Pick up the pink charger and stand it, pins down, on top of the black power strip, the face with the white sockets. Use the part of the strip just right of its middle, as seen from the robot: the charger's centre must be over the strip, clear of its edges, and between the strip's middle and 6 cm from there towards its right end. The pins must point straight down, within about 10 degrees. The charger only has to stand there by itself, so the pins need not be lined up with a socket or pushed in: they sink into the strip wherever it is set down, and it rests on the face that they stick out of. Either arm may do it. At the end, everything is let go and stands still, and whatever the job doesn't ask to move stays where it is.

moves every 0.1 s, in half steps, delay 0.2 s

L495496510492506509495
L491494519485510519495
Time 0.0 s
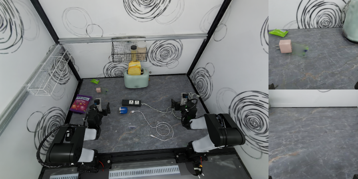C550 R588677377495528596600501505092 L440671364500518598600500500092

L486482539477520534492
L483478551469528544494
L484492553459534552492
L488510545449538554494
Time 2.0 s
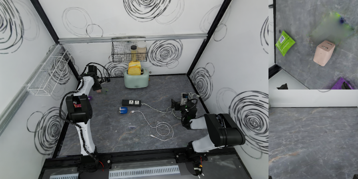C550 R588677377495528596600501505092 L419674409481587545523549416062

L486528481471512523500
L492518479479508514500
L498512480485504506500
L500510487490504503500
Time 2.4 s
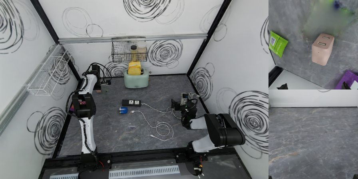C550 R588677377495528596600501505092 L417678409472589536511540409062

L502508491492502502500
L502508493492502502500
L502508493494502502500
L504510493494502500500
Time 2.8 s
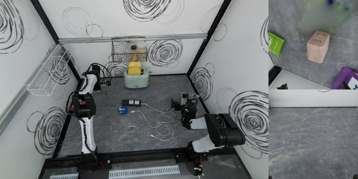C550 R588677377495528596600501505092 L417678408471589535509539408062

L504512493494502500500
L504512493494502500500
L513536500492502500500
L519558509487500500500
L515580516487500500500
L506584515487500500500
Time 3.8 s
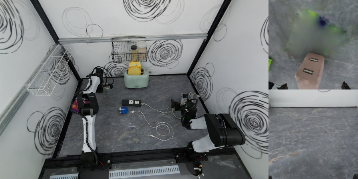C550 R588677377495528596600501505092 L419692411472591530508533406062

L491528511
L490530507
L489528505
L488526503
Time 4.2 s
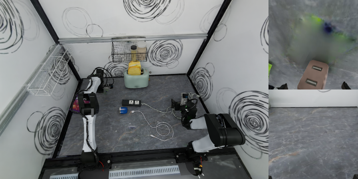C550 R588677377495528596600501505092 L418694413472591531508534406062

L488524503
L487526504
L488522501496500501460
L489520499496500501460
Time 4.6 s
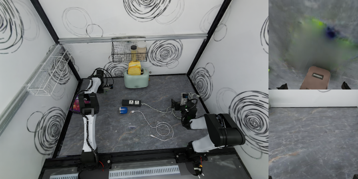C550 R588677377495528596600501505092 L418696414472591531508535407062

L493514498496500501460
L495514497496500499474
L495514497496500499474
L495514497496500499474
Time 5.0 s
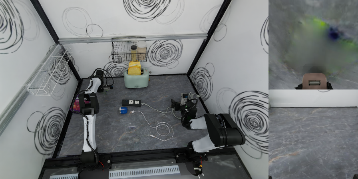C550 R588677377495528596600501505092 L417697414471591531508535407026

L494512495
L494512495
L494512495
L494512495
L494512495
L494512495
L494512493
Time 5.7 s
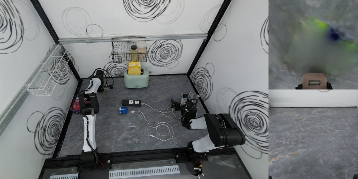C550 R588677377495528596600501505092 L417697414471591531508535407026

L495512491
L497512490
L500510492
L500510492
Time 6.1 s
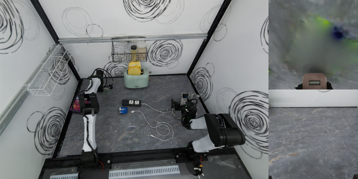C550 R588677377495528596600501505092 L416697415471590531508535407026

L500510492
L500512492
L500510492
L500510492
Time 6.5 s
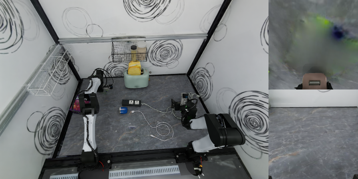C550 R588677377495528596600501505092 L416697415471590531508535407026

L500512492
L500510492
L500510492
L500510492
L500512492
L500510492
L500510492
L500510492
L500510492
L500510492
L504484484
L506456477
L514436471507490490490
L526418467519482480490
L539402468531474472490
L547388484545470468490
L557384502555466467490
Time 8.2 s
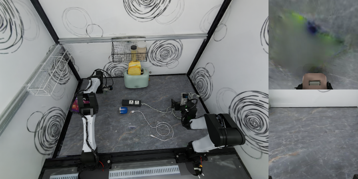C550 R588677377495528596600501505092 L418696406474593526516530406026

L567388508557466467490
L576396509558466464490
L586402508556468465490
L593406506558468462490
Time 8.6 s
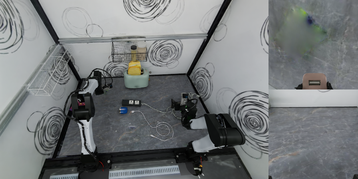C550 R588677377495528596600501505092 L424687401480591537536541417026

L596404507560466462490
L595406506560466462490
L596406507560464462490
L598410507560464462490
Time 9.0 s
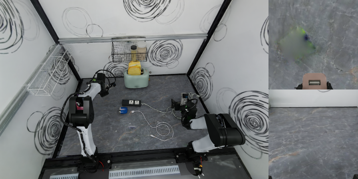C550 R588677377495528596600501505092 L437682397486586549554548431026

L595412506560462462490
L566420512550470471490
L562420511550470473490
L567420508552468470490
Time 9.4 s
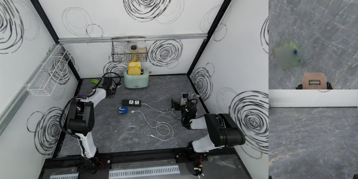C550 R588677377495528596600501505092 L452679393491580560570548447026

L551424504547472476490
L565422502548472473490
L570420505554468470490
L553424503547472474490
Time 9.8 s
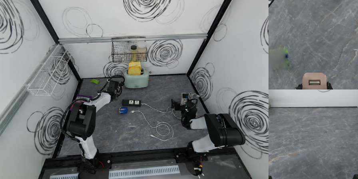C550 R588677377495528596600501505092 L461678391490573568579547460026

L561426501549470469490
L566424499553468466490
L550426500548470471490
L559428495549470469490
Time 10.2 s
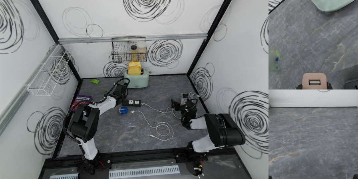C550 R588677377495528596600501505092 L471678389488565575587544476026

L563430494552466464490
L545438497545470470490
L552448493545468468490
L558460491546466466490
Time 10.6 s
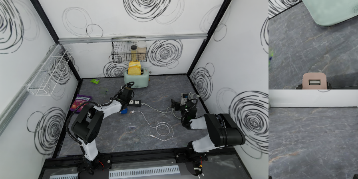C550 R588677377495528596600501505092 L482675387486555582592537491026

L541468492538470472490
L545470489539470470490
L538464489539470470490
L537462491540470467490
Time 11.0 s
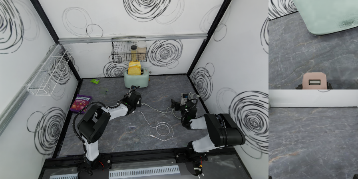C550 R588677377495528596600501505092 L491675384483547587596529503026

L535462492537472470490
L534456494537476470490
L529450498536478473490
L523452500532480474490
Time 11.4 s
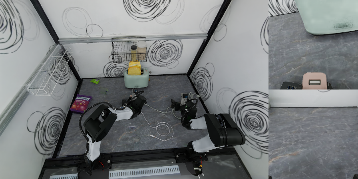C550 R588677377495528596600501505092 L496677382477540589597520516026

L521454500529482477490
L520456498527484480490
L520460496525486480490
L522462496525486480490
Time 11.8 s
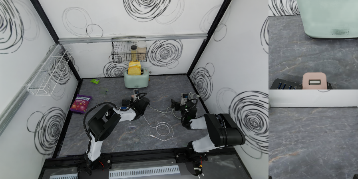C550 R588677377495528596600501505092 L499677382473535590596513523026

L516462497522488483490
L513460500520490484490
L508458500519492486490
L506458500518494489490
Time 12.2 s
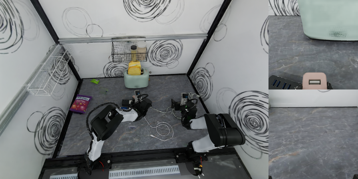C550 R588677377495528596600501505092 L500677381472533590596509527026

L506460500516494489490
L508462500516494489490
L508462500516494489490
L508462500514496490490
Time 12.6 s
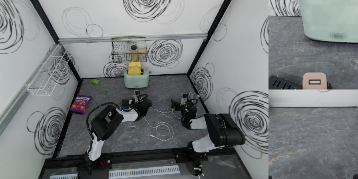C550 R588677377495528596600501505092 L500677381471532590596508528026

L508464500514496490490
L508464500514496492490
L508464500514496492490
L508464500514496492490
L508464500514496492490
L508464500514496492490
L508468500512496492490
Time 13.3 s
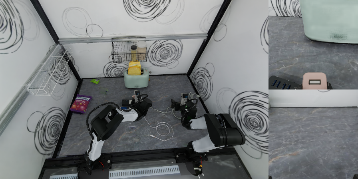C550 R588677377495528596600501505092 L500676381471531590596507529026

L504474501508498493490
L502480501507498494490
L500484500
L500486500
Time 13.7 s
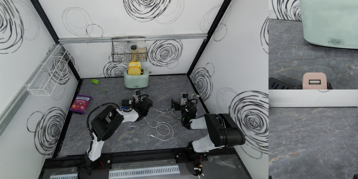C550 R588677377495528596600501505092 L501674381470528591595504530026

L500486500
L500488500
L500488500
L500488500
L500488500
L500488500
L500488500
L499494498
L501500496
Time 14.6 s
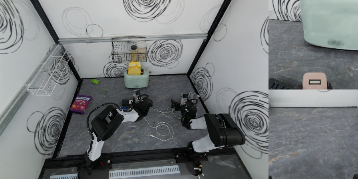C550 R588677377495528596600501505092 L501673381470527591595503530026

L500502494
L498510494
L496518495
L496522495
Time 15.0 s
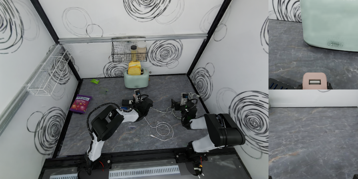C550 R588677377495528596600501505092 L502673381470527592595501530026

L494530493
L494538493495500506490
L493542492493500506490
L494548493493500506490
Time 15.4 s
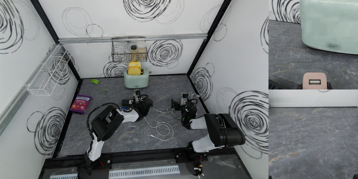C550 R588677377495528596600501505092 L502672382471525592595498531026

L493552492493502506490
L493552492494502508490
L493552492494502508490
L494550493494502508490
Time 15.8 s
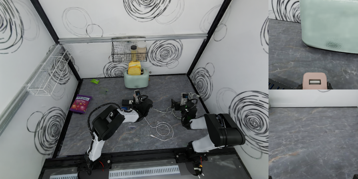C550 R588677377495528596600501505092 L502675381471525592595498531026

L494546493494502508490
L494548493492502509490
L494550493492502509490
L494550493492502509490
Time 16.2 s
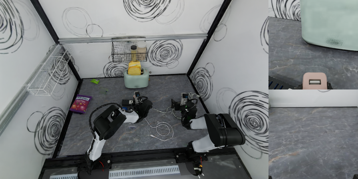C550 R588677377495528596600501505092 L502677382471525592595497531026

L494552493492502509490
L493552492492502509490
L493550492494502508490
L493550492494502508490
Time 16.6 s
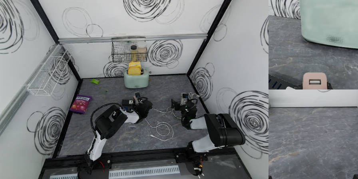C550 R588677377495528596600501505092 L502679382471525592595498531026

L493550492492502509490
L493548492492502509490
L493548492492502509490
L493550492494502508490
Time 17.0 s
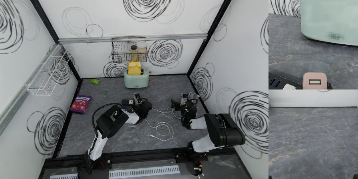C550 R588677377495528596600501505092 L502682382471525592595498531026

L493552492492502509490
L491552490492502509490
L491550490492502509490
L493548490494502508490
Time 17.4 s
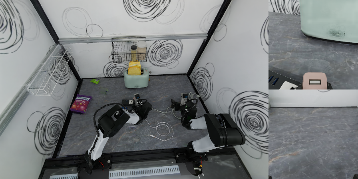C550 R588677377495528596600501505092 L502685382471525592595498531026

L493550492494502508490
L493554490492502509490
L500500500500500500490
L500500500500500500490
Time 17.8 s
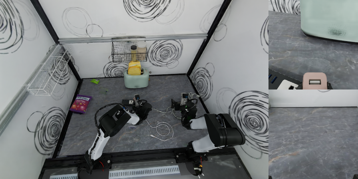C550 R588677377495528596600501505092 L502685382470523593595495532026

hold
hold
L500502500498500501514
L500502500498500501514
L500502500499500502513
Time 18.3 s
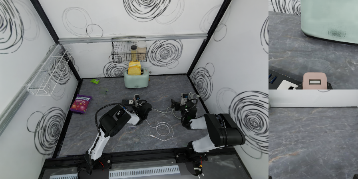C550 R588677377495528596600501505092 L502685382470523593595495532026

L499504498
L499506498
L499506498
L499506498497502503511
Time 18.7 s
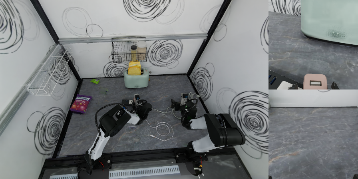C550 R588677377495528596600501505092 L502685382470523593595494532039

L499508498497502503511
L499508498497502503506
L499506498
L499506498
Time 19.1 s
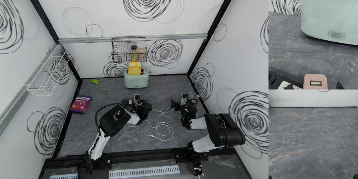C550 R588677377495528596600501505092 L502685382470523593594494532049

L499508498
L509478472497502503518
L515450446497502503518
L522422425497502503535
L519408413497500503525
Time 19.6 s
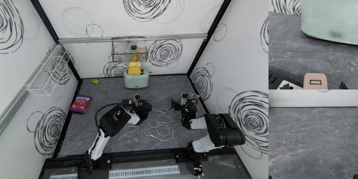C550 R588677377495528596600501505092 L504683380470523593595494532067

L499446440495498506514
L484492465491496511500
L479522485489496514500
L477526494491496513500
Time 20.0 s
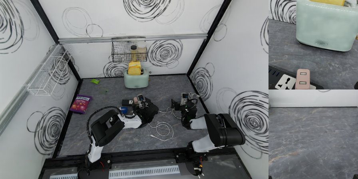C550 R588677377495528596600501505092 L510668370474521594595489529091

L482520497493496510500
L485518498494498508500
L485518498494498508500
L487518498494498508500
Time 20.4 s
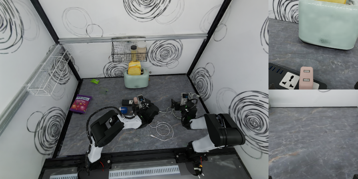C550 R588677377495528596600501505092 L509669369472522594595491530091

L487518498494498508500
L487518498494498508500
L487518500494498508500
L487516500494500508500
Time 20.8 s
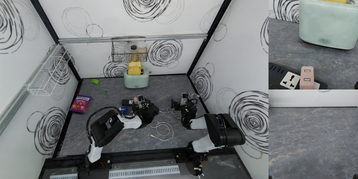C550 R588677377495528596600501505092 L509669369472522594595491530091

L487516500494500508500
L487516500494500508500
L487516500494500508500
L487516500494500508500
L487516500494500508500
L487516500494500508500
L487516500494500508500
L489516499494500508500
L491516498494500508500
L495512497495500506500
L497510497
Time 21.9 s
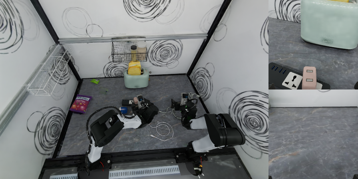C550 R588677377495528596600501505092 L507669369471523593595493531091

L497510497
L498508499
L498508499
L499508498
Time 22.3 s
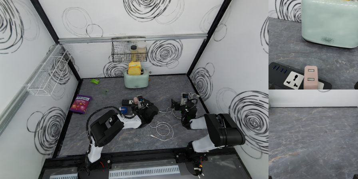C550 R588677377495528596600501505092 L507670369471523593595494531091

L499508498
L498508499
L499508498
L499508498
L499508498
L499508498
L499508498
L498508499
L499506498
